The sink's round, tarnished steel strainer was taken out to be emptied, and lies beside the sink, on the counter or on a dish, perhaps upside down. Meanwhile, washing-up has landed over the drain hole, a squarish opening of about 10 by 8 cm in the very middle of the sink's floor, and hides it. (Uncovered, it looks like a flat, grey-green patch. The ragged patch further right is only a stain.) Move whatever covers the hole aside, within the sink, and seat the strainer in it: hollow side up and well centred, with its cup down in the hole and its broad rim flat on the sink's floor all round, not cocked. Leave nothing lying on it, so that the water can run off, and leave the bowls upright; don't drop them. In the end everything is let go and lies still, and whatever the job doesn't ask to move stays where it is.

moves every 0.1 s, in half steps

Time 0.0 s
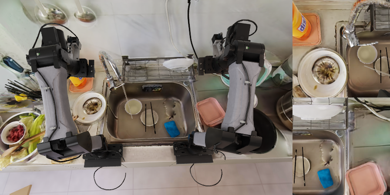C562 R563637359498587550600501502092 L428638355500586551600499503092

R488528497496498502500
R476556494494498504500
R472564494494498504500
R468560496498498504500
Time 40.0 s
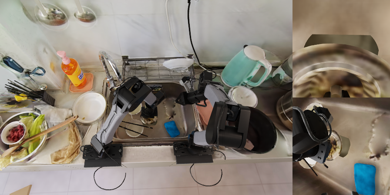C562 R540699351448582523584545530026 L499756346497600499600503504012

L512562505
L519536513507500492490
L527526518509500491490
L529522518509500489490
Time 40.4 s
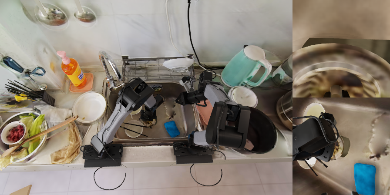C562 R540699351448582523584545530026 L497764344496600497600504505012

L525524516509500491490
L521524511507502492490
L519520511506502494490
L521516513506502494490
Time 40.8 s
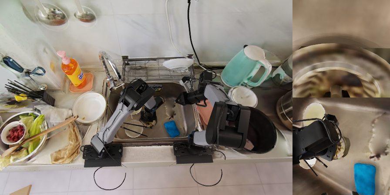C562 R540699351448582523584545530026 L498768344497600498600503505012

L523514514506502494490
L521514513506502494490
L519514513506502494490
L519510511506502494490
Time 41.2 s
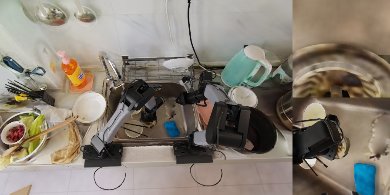C562 R540699351448582523584545530026 L498770344497600498600503505012

L519510511506502494490
L517510509506502494490
L517510511506502494490
L517510509506502494514
L517510509506502494511
L517508509506502494510
L517506509506502494500
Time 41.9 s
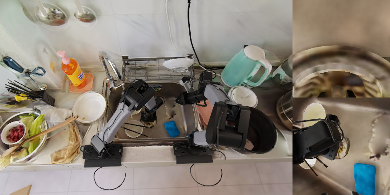C562 R540699351448582523584545530026 L498770345497600498600503505023

L517506509506502494500
L517506509506502494500
L517506509506502494500
L517506509506502494500
L517506509506502494500
L513506509504502496500
L513506509504502496500
L513506509504502496500
L512506507504502496500
L512506507504502496500
L512506507504502496500
L512506507504502496477
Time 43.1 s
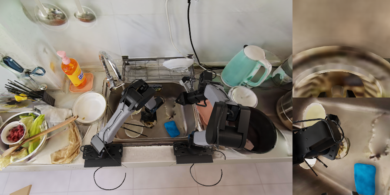C562 R540699351448582523584545530026 L499770345498600498600502505018

L512506507504502496477
L508506505504502498488
L506506504504502498488
L506506504504502498488
L508500505
L508496507
L510494507
L509492509
L509492509
L509492509
L509492509
L509492509
L509492509
L509492509
L509492509
L507494509
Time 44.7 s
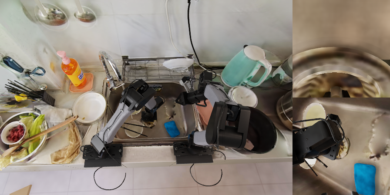C562 R540699351448582523584545530026 L500770345500600499600500505013

L508494507
L504494504
L500494502
L498494500
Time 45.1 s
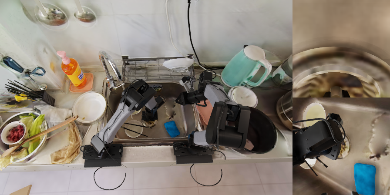C562 R540699351448582523584545530026 L501770347501600501600499505013

L496494500
L496494498
L496494498
L494494500
L496494500
L494494500
L496494500
L494494500
L494494498
L494494498
L494494498
L494494498
L494494498
L494498498
L494502498
L494502498
L494502500
L494502498498500504514
L494502498498500504511
L494502498498500504509
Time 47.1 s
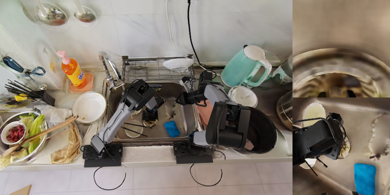C562 R540699351448582523584545530026 L502770347502600502600498505023

L490504495
L488504493
L488504493
L488482493
L488460493
L488432493498500504505
L492406497500500502505
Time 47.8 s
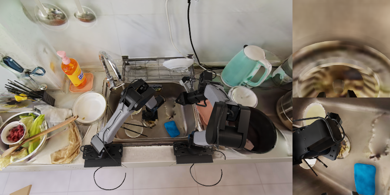C562 R540699351448582523584545530026 L501766347501600500600499505026

L496386500500500502513
L494382498498500502511
L485390489496500506514
L479398483494500506509
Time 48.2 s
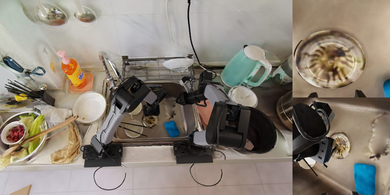C562 R540699351448582523584545530026 L504749349503600503600497505044

L477432478493500508500
L477462480493500508500
L477484480493500508500
L481488485496500506500
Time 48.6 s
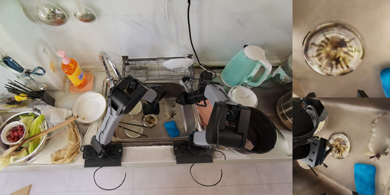C562 R540699351448582523584545530026 L503744348501600501600498505046

L485488487
L487488489
L487488489
L487488489
L487488489
L489488491
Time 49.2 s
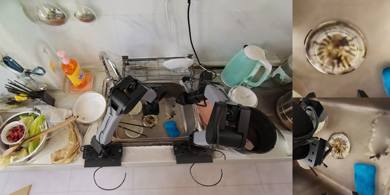C562 R540699351448582523584545530026 L501744347500600500600500505046

L490488493
L496488500
L498492500
L498492500
L498492500
L498492500
L498492500
L498492500
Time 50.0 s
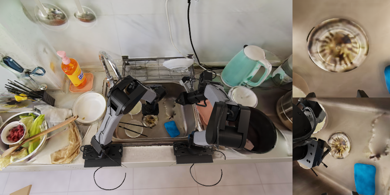C562 R540699351448582523584545530026 L501743347500600500600500505046

L498494500
L498496500
hold
hold
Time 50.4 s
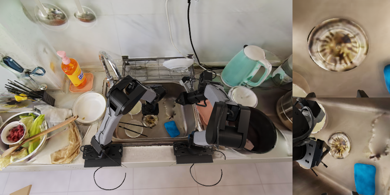C562 R540699351448582523584545530026 L501743347500600500600500505046

hold
hold
hold
hold
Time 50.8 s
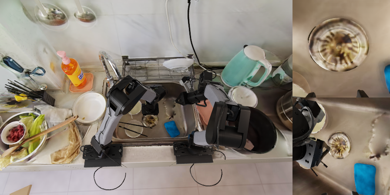C562 R540699351448582523584545530026 L501743347500600500600500505046

hold
hold
hold
hold
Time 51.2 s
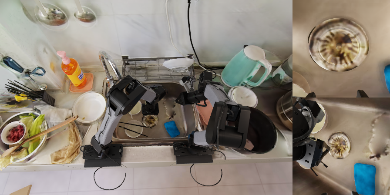C562 R540699351448582523584545530026 L501743347500600500600500505046

hold
hold
hold
hold
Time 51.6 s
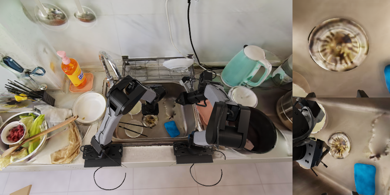C562 R540699351448582523584545530026 L501743347500600500600500505046

done
